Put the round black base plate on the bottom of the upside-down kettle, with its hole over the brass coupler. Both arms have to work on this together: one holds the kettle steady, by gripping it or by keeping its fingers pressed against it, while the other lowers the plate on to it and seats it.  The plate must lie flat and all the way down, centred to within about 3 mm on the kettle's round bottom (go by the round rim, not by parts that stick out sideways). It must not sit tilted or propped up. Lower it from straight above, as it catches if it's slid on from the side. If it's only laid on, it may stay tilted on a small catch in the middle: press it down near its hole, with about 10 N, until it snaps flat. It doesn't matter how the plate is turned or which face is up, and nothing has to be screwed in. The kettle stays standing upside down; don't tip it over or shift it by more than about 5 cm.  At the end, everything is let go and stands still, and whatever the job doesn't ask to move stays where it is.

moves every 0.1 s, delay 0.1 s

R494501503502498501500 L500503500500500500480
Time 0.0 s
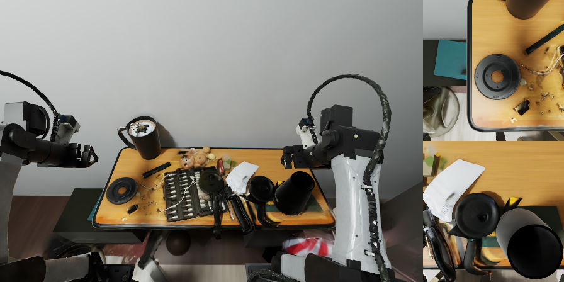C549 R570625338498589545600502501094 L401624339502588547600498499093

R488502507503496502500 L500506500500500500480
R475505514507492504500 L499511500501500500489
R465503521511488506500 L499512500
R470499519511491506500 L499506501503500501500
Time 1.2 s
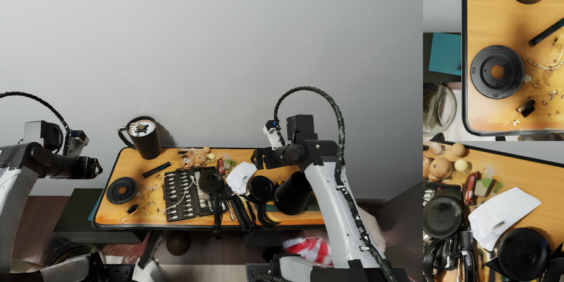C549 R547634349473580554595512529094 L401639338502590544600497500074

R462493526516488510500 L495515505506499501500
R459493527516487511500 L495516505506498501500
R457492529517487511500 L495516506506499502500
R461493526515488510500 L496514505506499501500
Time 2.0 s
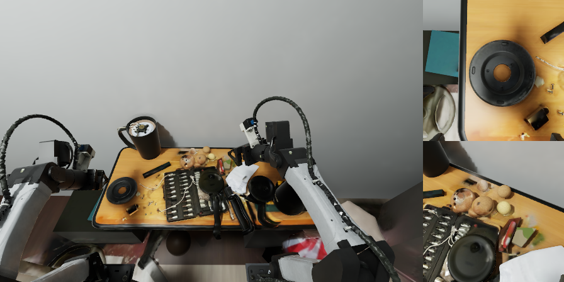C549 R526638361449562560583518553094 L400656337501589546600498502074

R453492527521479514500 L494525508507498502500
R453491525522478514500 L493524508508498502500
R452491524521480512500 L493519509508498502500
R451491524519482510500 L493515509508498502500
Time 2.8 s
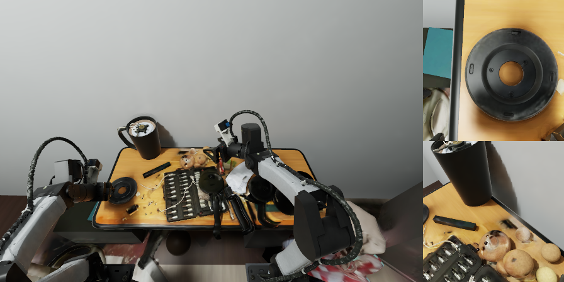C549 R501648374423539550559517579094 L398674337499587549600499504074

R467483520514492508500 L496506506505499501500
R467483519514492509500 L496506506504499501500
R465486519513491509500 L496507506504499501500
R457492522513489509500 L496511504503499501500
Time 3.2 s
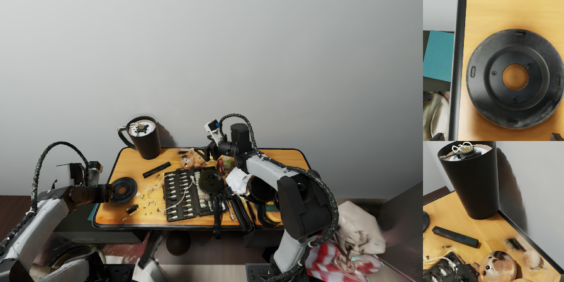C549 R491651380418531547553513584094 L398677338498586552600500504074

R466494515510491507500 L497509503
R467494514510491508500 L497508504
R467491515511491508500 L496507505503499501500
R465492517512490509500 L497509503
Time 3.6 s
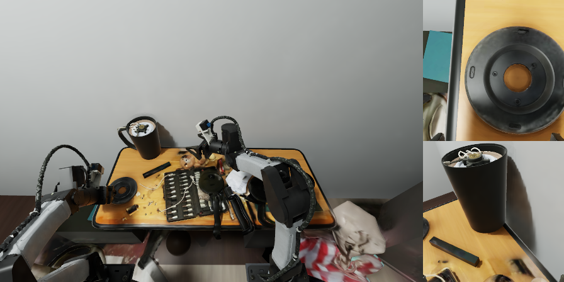C549 R481654385413525543546510588094 L398681338498585552600500504074

R472494510509492507500 L497507502
R477494507508492506500 L497505503
R479490507509493506500 L496504504
R478489508509493506500 L497505503
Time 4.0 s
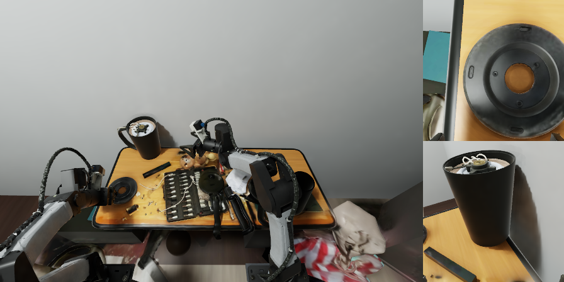C549 R474657390410519539540507591094 L397683338498585553600500504074

R480494505507493506500 L497504502
R482495503506494505500 L497503502
R487493501505495504500 L497502502
R488492501505495504500 L497503501
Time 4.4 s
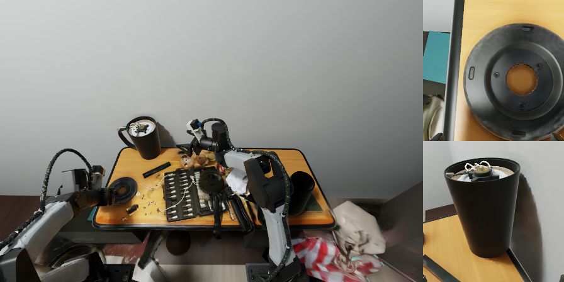C549 R470658392408516536537505593094 L397684338498585553600500505074

R487492502505495504500 L498504501
R485494503505495504500 L498504501
R485497502504495504500 L497504501
R487497500504496504500 L498503501
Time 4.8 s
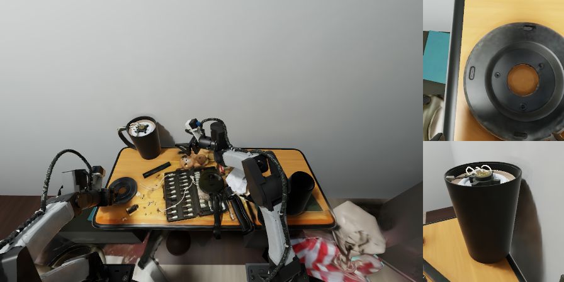C549 R468658393407514535535503593094 L397685338497585553600500505074

R490495499504496503500 L498502501
R492493499504497503500 L498501501
R493492499503497503500 L498501501
R493492500503497503500 L498501501
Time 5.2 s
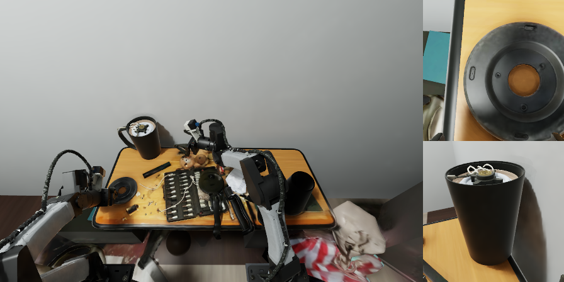C549 R467658393407513534534503594094 L397685339497585553600500505074

R493493500503497503500 L498501500
R493493499503497503500 L498501500
R493494499503497503500 L498501500
R493495499502497502500 L498501500
R493495499502497502500 L498501500
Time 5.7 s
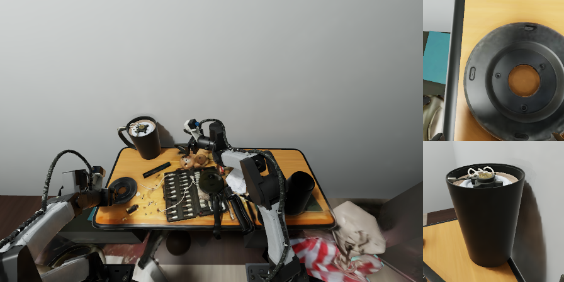C549 R467658393407512534534502594094 L397686338497585553600500505074

R493496499502497502500
R494496499502497502500
R494497499502497502500
R494497499502497502500
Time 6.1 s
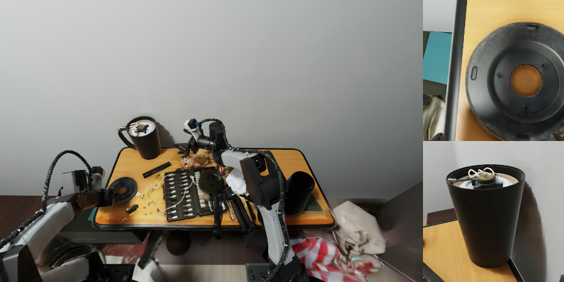C549 R467657393407512534534502594094 L396686338497584554600500506074

R494497499502498502500
R494497499502498502500
R494497499502498502500
R494497499502498502500
R494497499502498502500
R494497499502498502500
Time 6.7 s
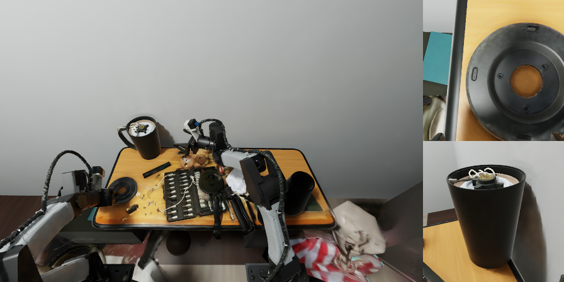C549 R466658393406512533534502594094 L396686339497584554600500505074

R496496500
R498496500
R499496500
R499497500
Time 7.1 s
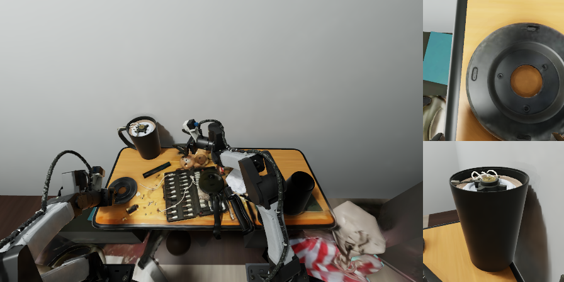C549 R465657393406510532533501595094 L396686339497584554600500505074

R499497500
R499497500
R500498500
hold
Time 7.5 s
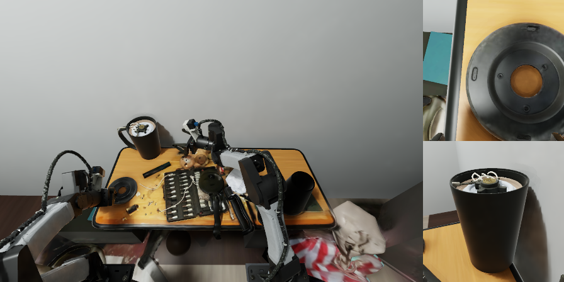C549 R465657393406510532532501595094 L396686339497584554600500505074

hold
hold
L500502504
L499504507
L498506514
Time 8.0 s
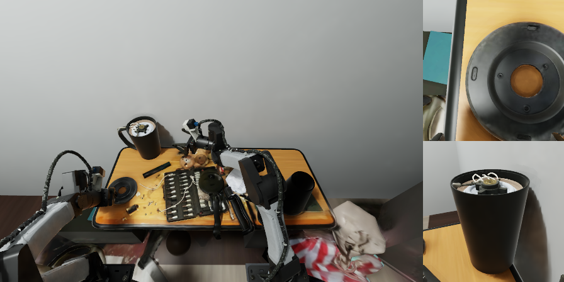C549 R465657393406510532532501595094 L396687339497585553600500505074

L497505520
L496505526
L495502532503499501500
L494501533505499501500
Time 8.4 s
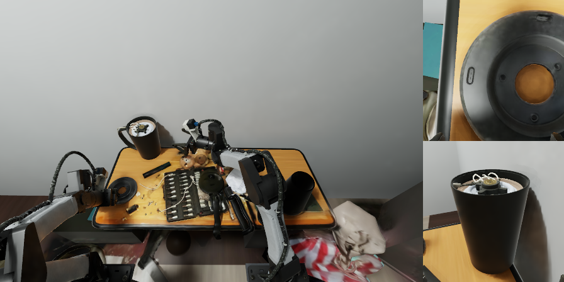C549 R465657393406510532532501595094 L396694341498588548600499505074

L495501531506499502500
L497498524506499501500
L498499518505499501500
L499501514504499501500
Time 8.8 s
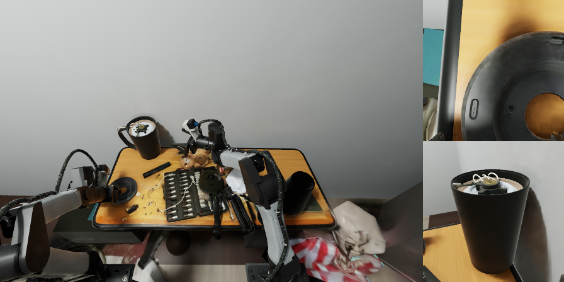C549 R465657393406510532532501595094 L394696346498587550600499506074

L500503511503499501500
L501501509
L501503506
L501505504
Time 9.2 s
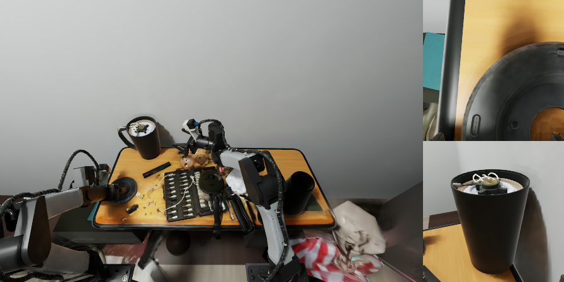C549 R465657393406510532532501595094 L394697349497585552600500506074

L502506503
L502506502
L502507501
L503506500
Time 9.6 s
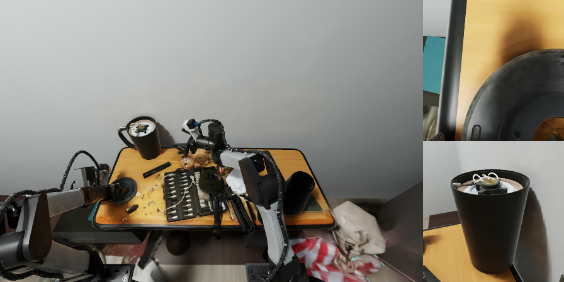C549 R465657393406510532532501595094 L393698350496584554600501506074

L503506498
L504506496498500499460
L504506496498500499460
L504507495497500499460
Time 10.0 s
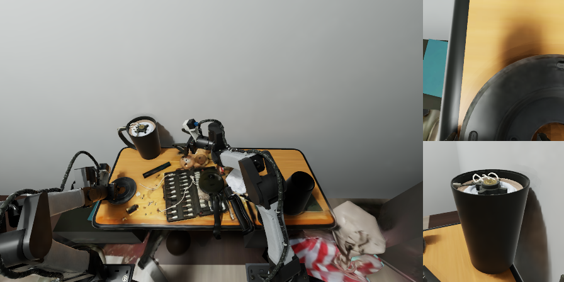C549 R465657393406510532532501595094 L393698351496584555600501506054

L503506495497500499460
L503506495497500499460
L504506495497500499460
L503506495497500499490
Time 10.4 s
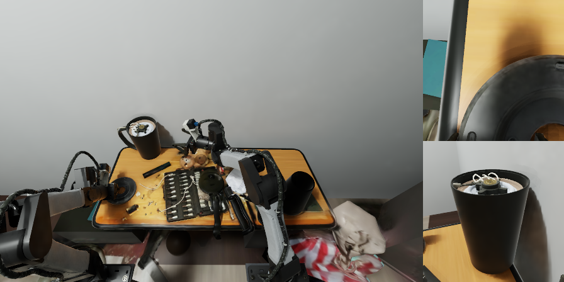C549 R465657393406510532532501595094 L393698351496583555600501506052

L503506495497500499490
L503506495497500499490
L503507495497500499490
L503507495497500499490
L503506495497500499490
L503506495497500499490
L503506495497499499490
L503506495497499499490
L503506495497500499490
L503506495497500499490
L503506495497500499490
L503506495497500499490
R496503502 L503499495497500499490
R492505503499500499500 L503491495497500499490
R486508504 L503476496497500499490
R482510504499500498500 L503462497
R482510502 L502458502
R482514503498501497500 L502452506
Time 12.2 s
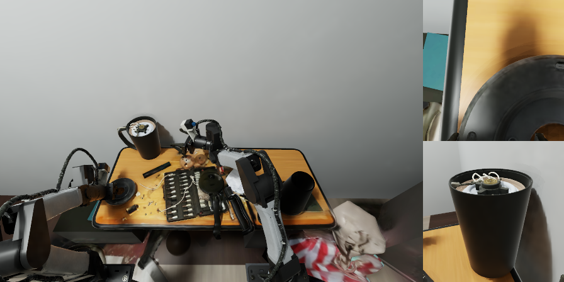C549 R461659394405510530530501595093 L393691349496585553600500506052

R482516505498502496500 L503453503
R480517508498502496500 L504451502
R477518508498502495500 L504447503
R476520508498502494500 L504446502501501500490
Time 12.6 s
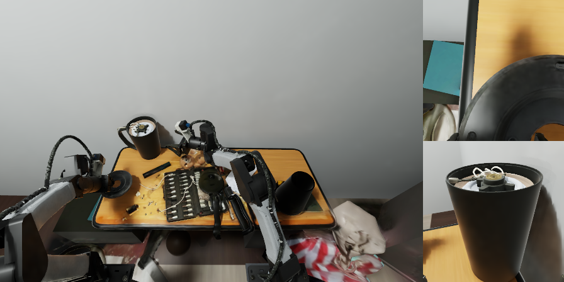C549 R456662395405511530530502595093 L393681351496585552600501506052

R477520507498502494500 L504446501
R478520507498502494500 L505446500
R479520507498502494500 L505446500
R480519507499502495500 L506446499
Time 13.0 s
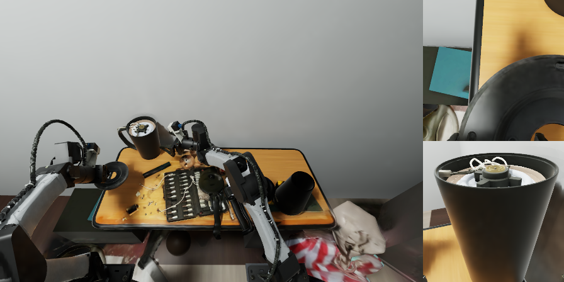C549 R447667397405515529530502595093 L394664353497585553600501505052

R482517506499502496500 L507447502500501500490
R483516505499502496500 L508447504
R483514505499502497500 L509450507500501499490
R484512505500502497500 L513461515
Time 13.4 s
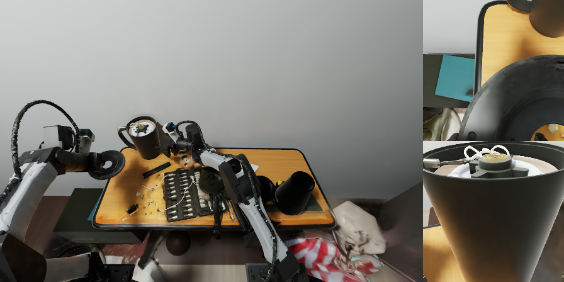C549 R442670399406516529530502595093 L395648356497584555600502503052

R485511505500502497500 L517470522499501499490
R486511504499502497500 L519476526
R488510504499502497500 L518482531
R489509504499502497500 L518486534501499499490
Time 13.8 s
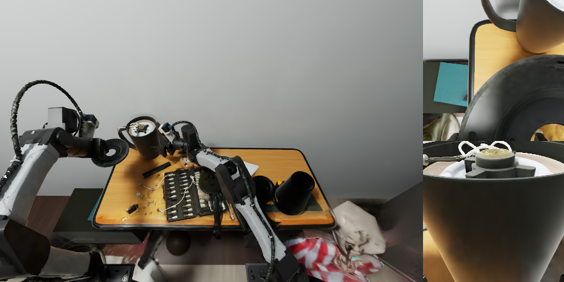C549 R438672400406516529530502595093 L400642364499585553600501500052

R490509503499502497500 L518489536
R491509502499502497500 L519492537502499500490
R492508501499501497500 L517491535
R493508501 L515490532504499500490
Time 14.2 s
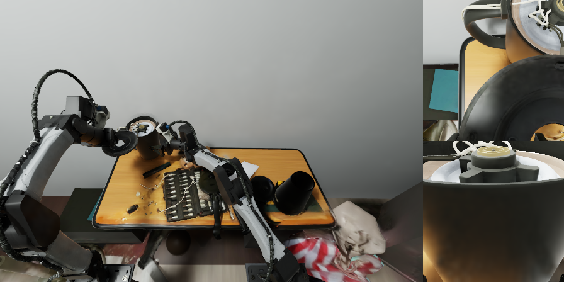C549 R435673401406517530530502595093 L406643377500586552600501498052

R495507501 L509489521504499500490
R497507499499501498492 L508488518504499500490
R497506498499501498492 L508487518504499500490
R497506498 L509487519504499499490
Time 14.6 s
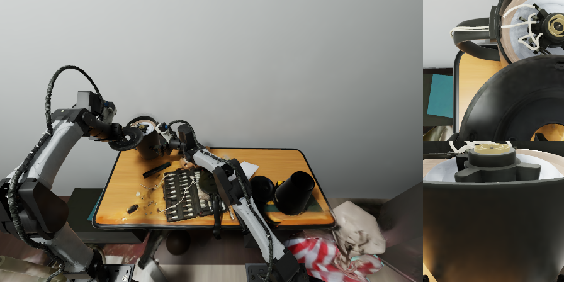C549 R435673402406517530531502595087 L408643383500585552600501498052

R497506497 L509490516503499499490
R497506497 L507491512
R497506496500501498492 L507490511
R496506496500501498492 L507489511
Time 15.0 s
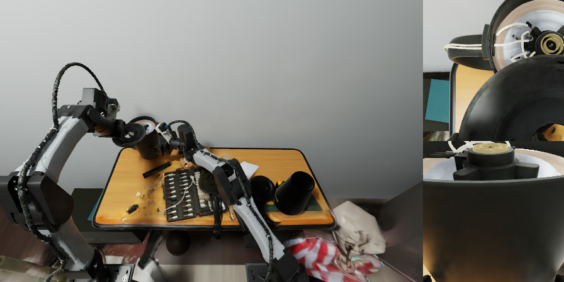C549 R435673402406517530531502595084 L410644387500585552600501498052

R496506495500501498495 L507489511503499500490
R496505495 L506490510
R496505495 L505490508
R496505494 L504490505
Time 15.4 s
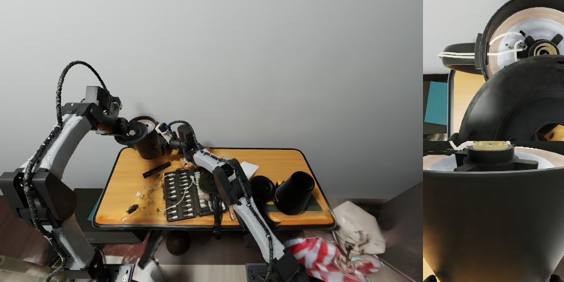C549 R435673402406517531531502595080 L411644389500585553600501498052

R496504495 L503489504
R496504495 L503489503
R496502496 L503489503
R496502496 L503489503
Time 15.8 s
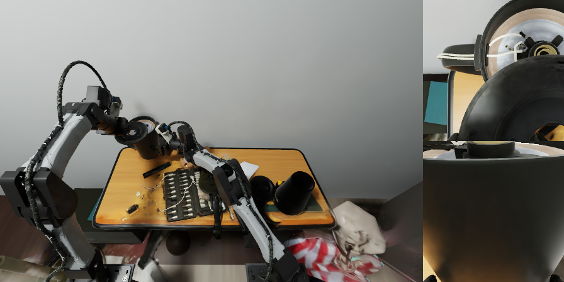C549 R435674402407518531532502595080 L411644389500585553600501498052

R496501496 L503489503
R496502496 L503489503
R496502496 L503490503
R496502496 L502493502
R496501496 L501497501
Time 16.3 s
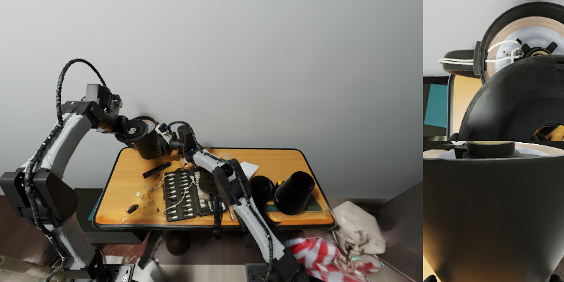C549 R435674402407518531532502595080 L412641390500584555600501498052

R496502496
R497502496
R497502495
R497501495
R497501496
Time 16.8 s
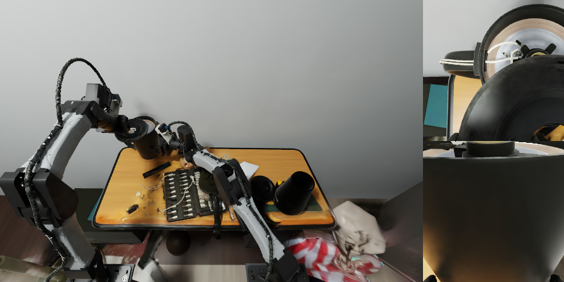C549 R435675402407518531532502595080 L412641390500584555600501499052

R497499496
R497499496
R497498496
R497498496
R497499496
R497499496
R497499496
R497498496
R497498496
R497498496
R497498496
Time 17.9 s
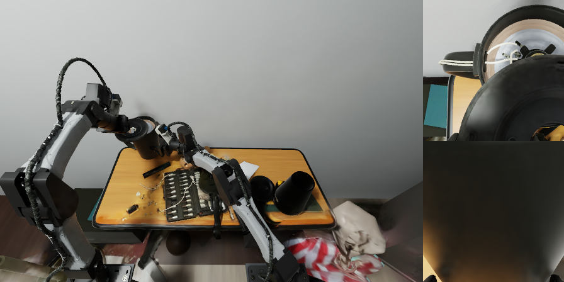C549 R434675402407518532533502595080 L412641390500584555600501499052

R497498496
R499499498500500500494 L500501505
R500500500500500500494 L501502510
L502503518
L503505522
L504506526
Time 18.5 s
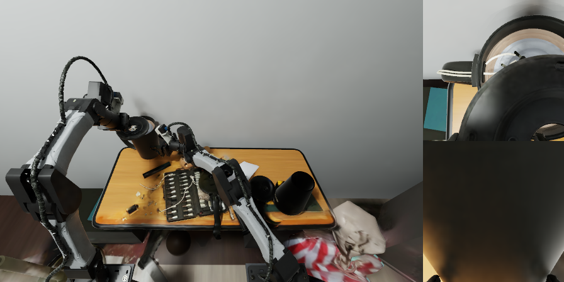C549 R435676402407519532533502594075 L412641396500583555600501499052

L504507526
L504508524
L504510522
L502514514
